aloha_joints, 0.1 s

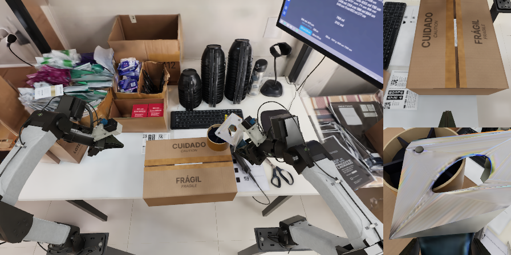R joints 17 64 60 -46 -25 -18, 267 -226 232, 43 57 -70, 72 -69 -11, 51. L joints -12 87 85 -72 47 68, 273 197 259, 2 -76 -65, -100 -5 2, 0. Camera -96 -46 911, 55 0 -83, -3 -100 -1
[-0.212, 1.523, 1.489, -1.264, 0.826, 1.187, 0.00, 0.296, 1.124, 1.055, -0.807, -0.430, -0.307, 0.56]

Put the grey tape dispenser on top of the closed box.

[-0.212, 1.523, 1.489, -1.264, 0.826, 1.187, 0.00, 0.435, 1.127, 1.021, -0.727, -0.262, -0.164, 0.13]
